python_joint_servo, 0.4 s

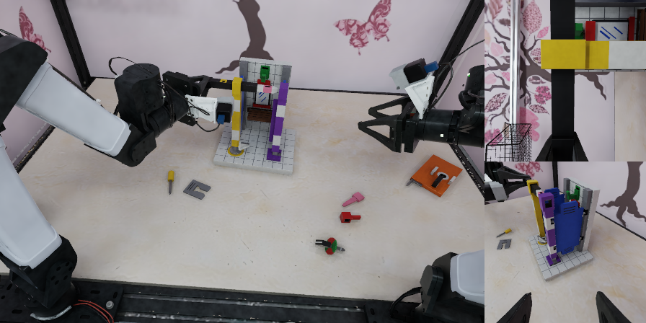R joints -15 73 42 -14 -64 -42, 316 -230 192, 52 80 -31, 84 -55 0, 59. L joints -24 92 33 59 1 89, 405 111 203, 90 -44 -1, -1 0 -100, 16. Camera -193 5 543, 72 2 -69, 5 -100 3
right.servo_j([-0.255, 1.277, 0.727, -0.245, -1.119, -0.741])
right.gripper.move(0.059)
left.servo_j([-0.427, 1.603, 0.576, 1.022, 0.025, 1.559])
left.gripper.move(0.016)

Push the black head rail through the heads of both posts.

right.gripper.move(0.060)
left.servo_j([-0.458, 1.615, 0.592, 1.016, -0.008, 1.554])
left.gripper.move(0.000)
